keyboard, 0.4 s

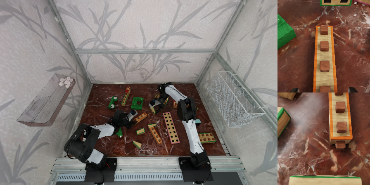R 123 828 500, -52 77 -38, -58 2 82, 63. L -41 827 410, 66 58 48, 59 1 -81, 52. Camera 886, -1 77 64, 100 1 0

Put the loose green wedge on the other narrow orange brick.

R> a4 f27 s2 k1 l1 x42
